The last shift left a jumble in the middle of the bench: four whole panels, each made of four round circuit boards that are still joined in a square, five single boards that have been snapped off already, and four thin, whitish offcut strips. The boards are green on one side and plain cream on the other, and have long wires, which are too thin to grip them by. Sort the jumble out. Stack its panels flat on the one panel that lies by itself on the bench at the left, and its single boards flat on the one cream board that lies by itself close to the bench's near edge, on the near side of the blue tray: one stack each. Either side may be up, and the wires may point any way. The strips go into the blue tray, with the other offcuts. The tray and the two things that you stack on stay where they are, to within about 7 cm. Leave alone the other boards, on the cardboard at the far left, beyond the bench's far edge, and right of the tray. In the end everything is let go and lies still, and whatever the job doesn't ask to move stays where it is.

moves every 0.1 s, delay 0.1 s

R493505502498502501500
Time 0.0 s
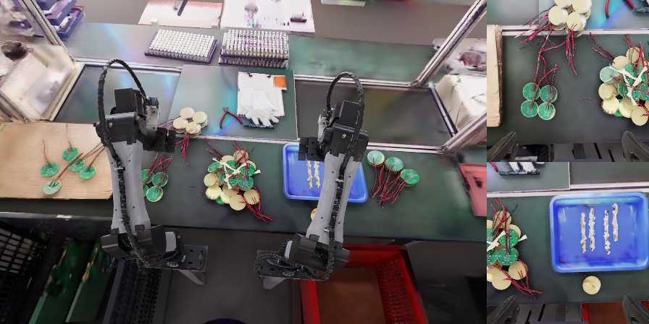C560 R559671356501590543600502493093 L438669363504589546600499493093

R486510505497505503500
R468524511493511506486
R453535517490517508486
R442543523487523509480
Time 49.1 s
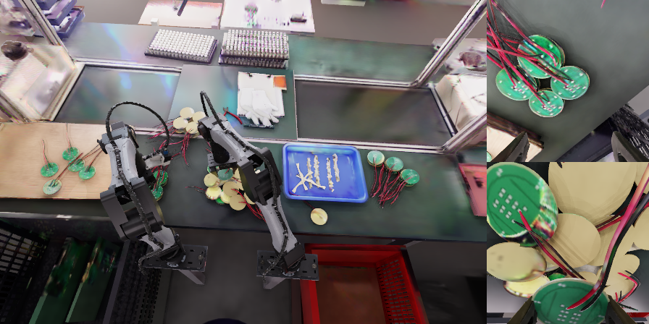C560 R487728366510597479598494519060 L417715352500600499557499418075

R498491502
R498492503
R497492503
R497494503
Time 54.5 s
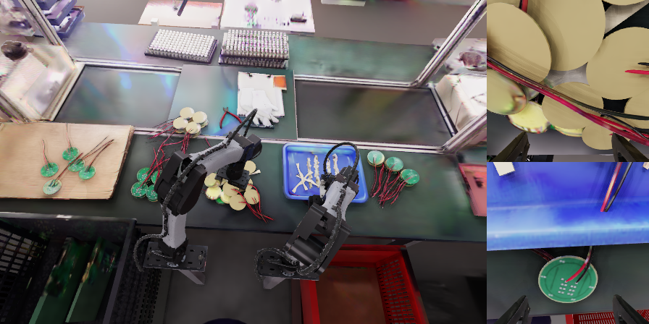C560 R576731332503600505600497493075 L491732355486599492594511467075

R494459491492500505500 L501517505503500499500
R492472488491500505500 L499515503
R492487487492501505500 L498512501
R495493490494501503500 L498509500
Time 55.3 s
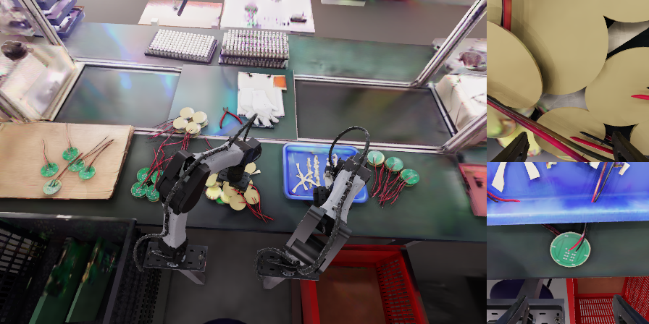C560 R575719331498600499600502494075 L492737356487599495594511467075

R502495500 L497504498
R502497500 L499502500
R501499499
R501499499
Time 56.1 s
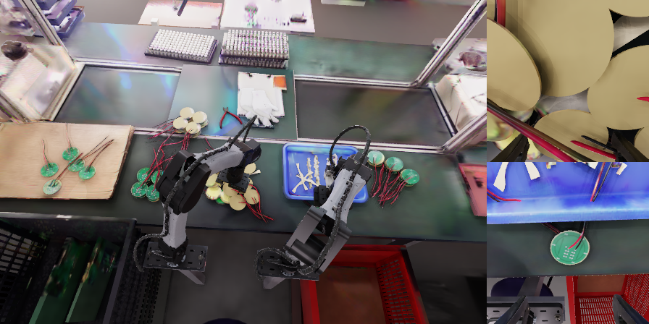C560 R575717331498600499600501493075 L491738356487599495594511467075

hold
L500499500500500500469
L500499500500500500469
L501492500500500500483
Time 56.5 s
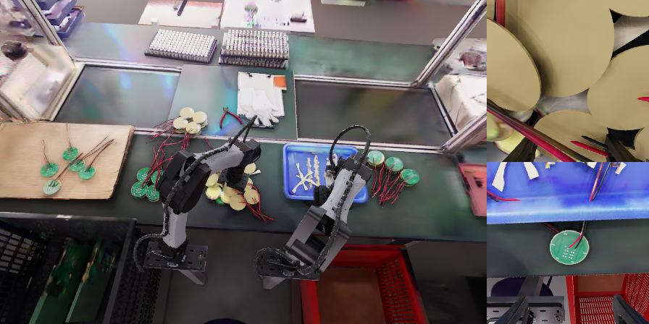C560 R575717330499600498600501493075 L491738356487599495594511467061

L501485500500500500485
L492471501500504498485
L484459504501508497485
R492500503 L459456506501513495490
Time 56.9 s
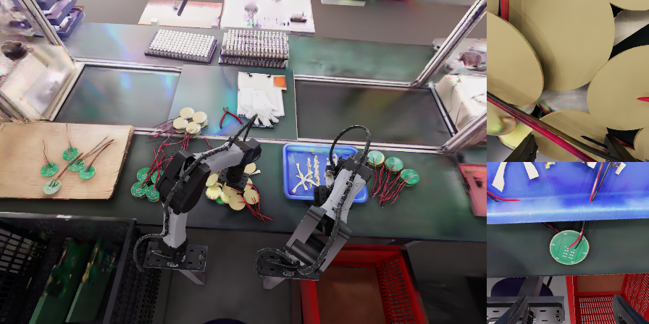C560 R575717330499600498600501493075 L490736356486599494593511466060

R485500505500501500500 L438456510502516494490
R463499511500503501500 L422467510502519494490
R447498514500505501500 L418480505500524495490
R432498515500508501500 L420490504500528496490
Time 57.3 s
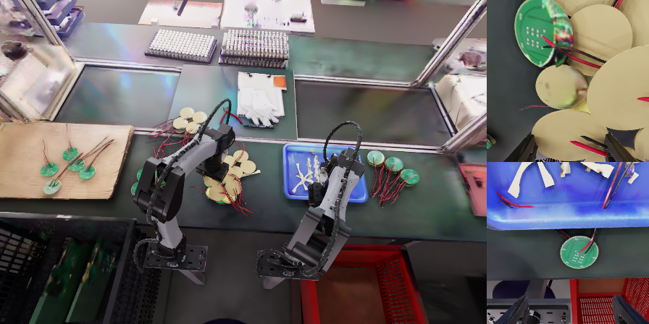C560 R569717334499600498600501495075 L470725361491600497591507459060

R427499514500512501500 L423493506501530495490
R425499514499515501500 L425493510503530494490
R426499517499517502500 L426492514505531494490
R427499520499517502500 L427492515507531494490
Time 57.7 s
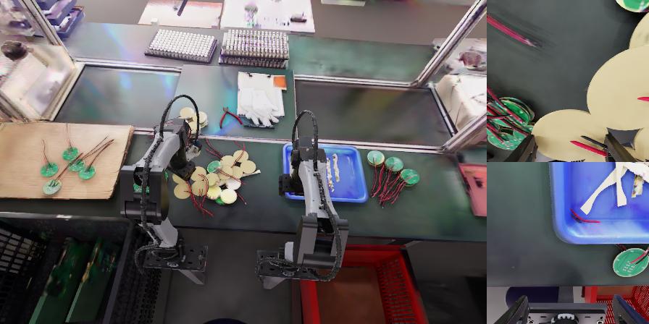C560 R544716341500600498600500496075 L441725362493600495583503444060

R427500522499518502500 L428492519507531493490
R425500522499517502500 L431494522508531493490
R424500523500517502500 L435497522508530493490
R425500523499516502500 L455508517507525494490
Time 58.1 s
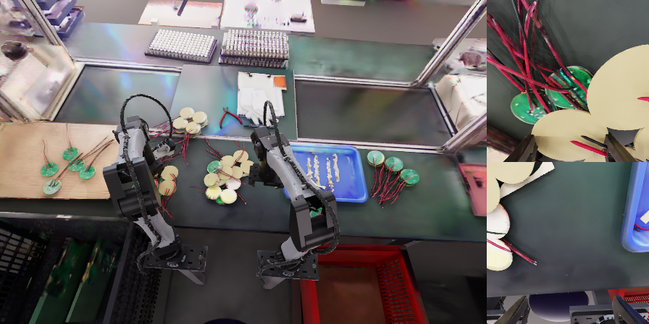C560 R519715349500600497599500488075 L415725366497600498570500428060

R425501521499515502500 L473518515506520495490
R426501520498514501500 L491521513506514496490
R428501518498513500500 L500520512506510497490
R437502514497512500500 L504517510506506497490
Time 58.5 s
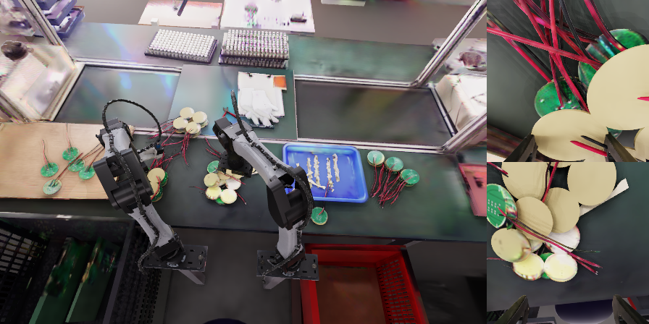C560 R493714360497600500598503478075 L404731368499600499558499419060

R446503511496511499500 L504514509505504498490
R465504505495509498500 L503508509505503497490
R477504502495507498500 L503504508505502497490
R492505496495505497500 L504502508505502497490
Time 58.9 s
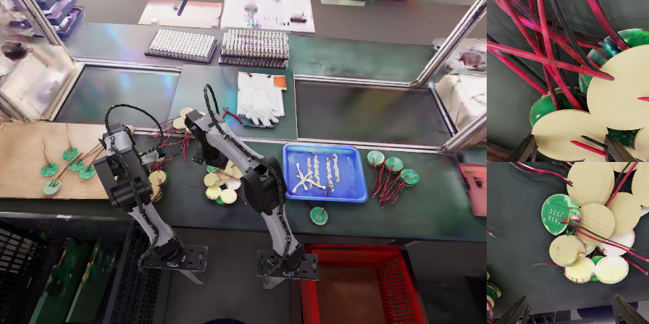C560 R474714367495600501596505471075 L405735368499600500556500417060

R499505495496503497500 L504502508504501497490
R502506494497502498500 L504502507504501497490
R502507496497501498500 L504502507504501497490
R501507496497500498500 L504502507504501497490
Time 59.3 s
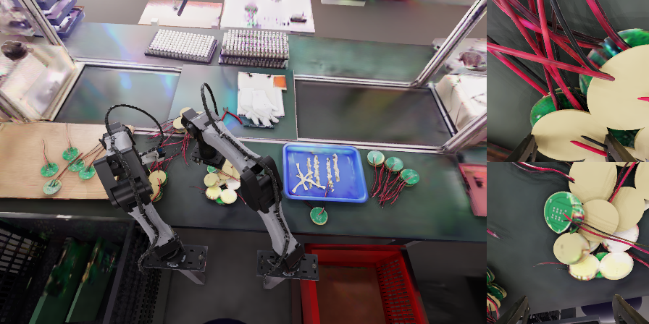C560 R473713367496600499595504468075 L405735368500600500555500416060

R501507496 L505501505503501497490
R500507497 L504501504
R500505498 L502500502
R500503499
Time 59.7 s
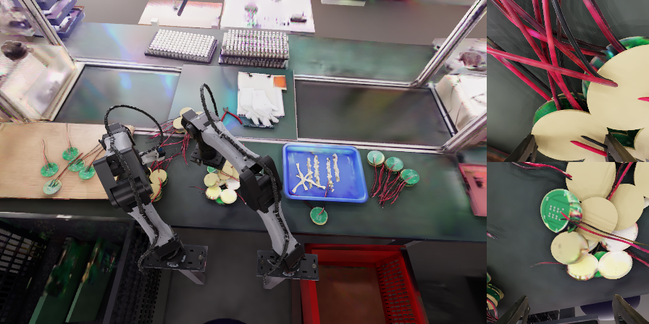C560 R473714366497600497595502467075 L405735370502600503555502416060

hold
hold
hold
R500509500 L500498499499500500517
R499517499499500500500 L500497499499500500517
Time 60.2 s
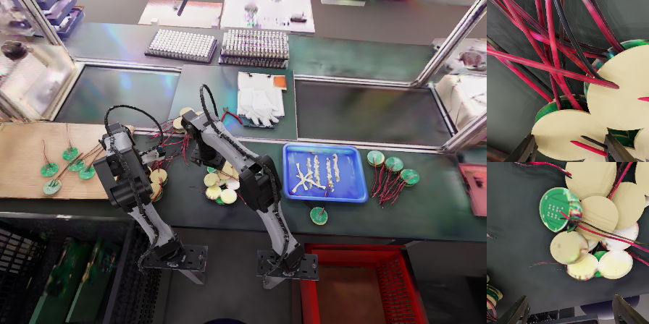C560 R473715366497600496595501467075 L405735370502600504555502416061

R498536498497500500500 L499490499499500500513
R496550499496500501500 L498483498
R494552501497500502500 L498465498
R493548503499500503500 L498449498497500502500
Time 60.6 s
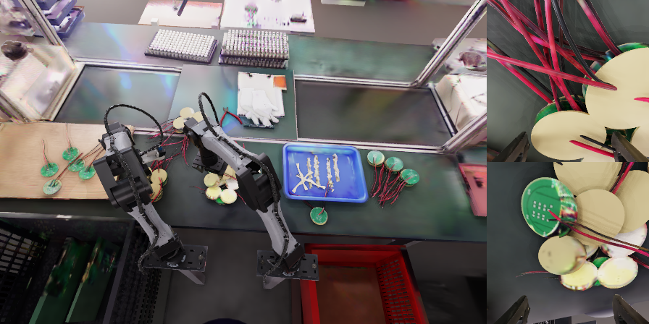C560 R474726363500600491595497467075 L406734370504600504555501416075

R492533506501500504500 L499440497496500502500
R493521507503500504500 L500438494495500503500
R494514507503500504500 L504451488493500502500
R496513504502500503500 L505463484492499502500
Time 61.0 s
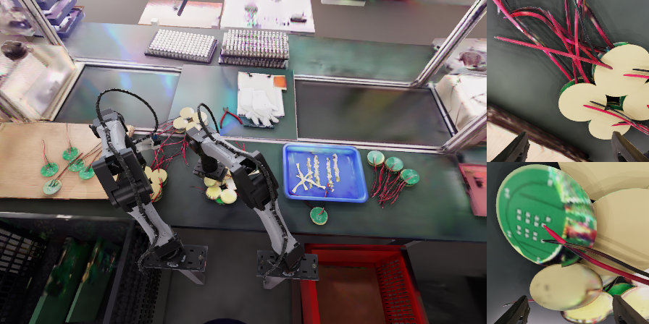C560 R473737363499599490594498467075 L404720374503600505554503416075

R498509503 L503477483493499502500
R499506502 L501485485494498502500
R499504502 L499489488496499503500
R501504501 L498488491497499504500
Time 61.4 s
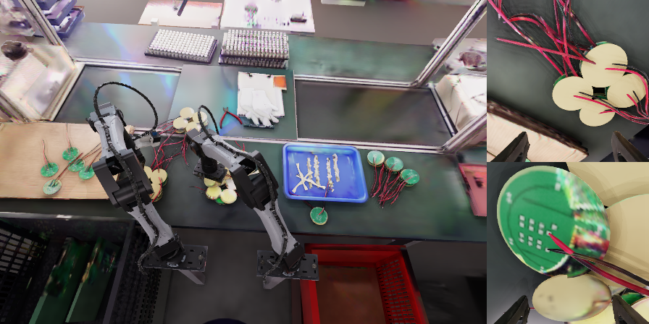C560 R472739364497600491595500467075 L406715372504600501554498416075

R501503501 L497489493498499504500
R501503500 L497489493498499504500
R501502500 L497489495499499504500
R501502500 L498490497500499503500
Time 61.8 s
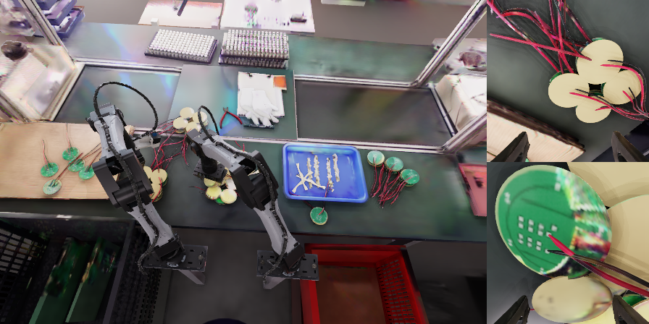C560 R472739364497600491595500467075 L405715371503600498554497416075

R501502500 L499492499
R501502500 L500495500
R501501500
hold
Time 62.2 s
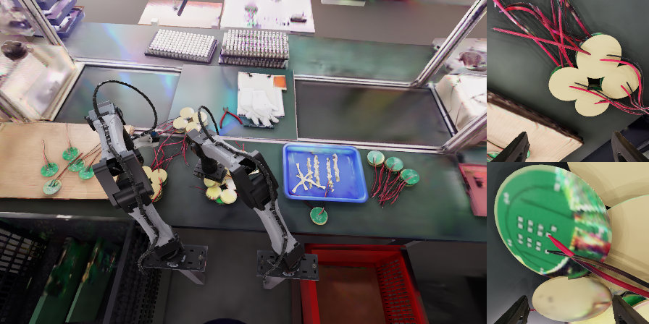C560 R472739364497600491595500467075 L405712370501600498555498416075

hold
hold
R501501500500500499468
R501500501500500499468
R499493503501500501484
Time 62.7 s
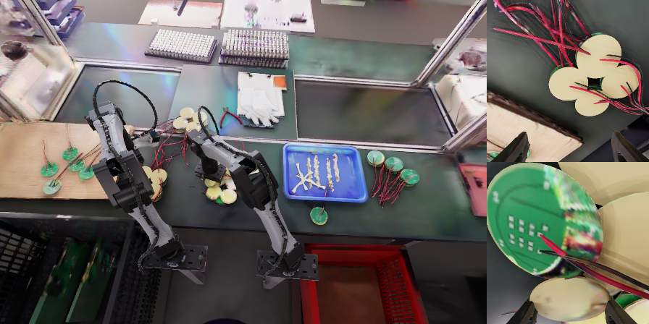C560 R473739363498600490594498467060 L405712370501600498555498416075

R498486504501499501486
R506473499502497501486
R513461495503495501486
R536457482504493501490
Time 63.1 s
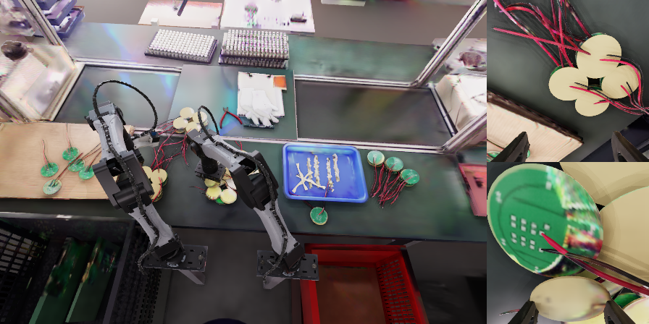C560 R473739363499599490595498468059 L405712370501600498555498416075

R556454471505491501490
R572459469506490501490
R574466477508489502490
R575477483508488501490
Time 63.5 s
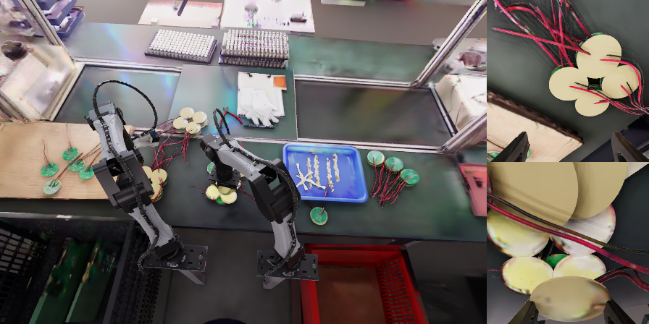C560 R490729351499599489597498475059 L405712370501600498555498416075

R575484484508487500490
R576488485508486499490
R577489484509485499490
R577489485509484499490
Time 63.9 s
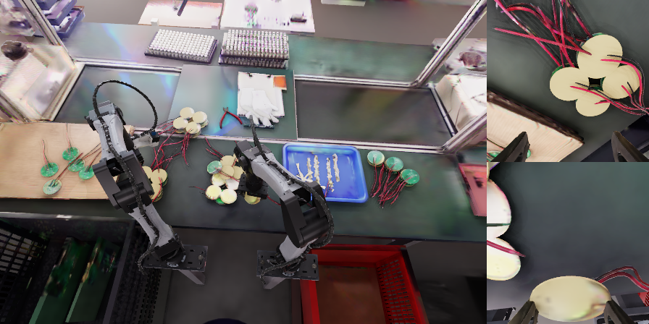C560 R515727341499600492598499481059 L405712370501600499555498416075

R578490484508483498490
R578491484507481497490
R579492481506479496490
R580493481505479496490
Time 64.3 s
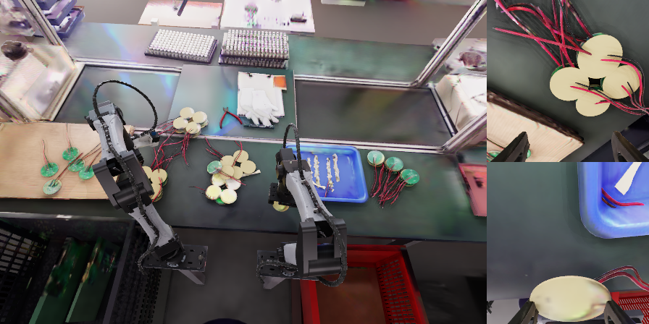C560 R541726335499600499599501487059 L405712370501600499555498416075

R579493482504478496490
R571497489504477496490
R563502496504476496490
R542515505503479496490
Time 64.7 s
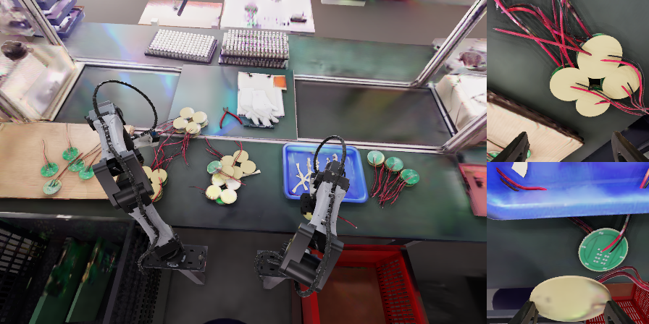C560 R566726327500600501600500494059 L405712370501600499555498416075

R525525512504483496490
R512524514504487497490
R507520512504493497490
R507513513505496497490
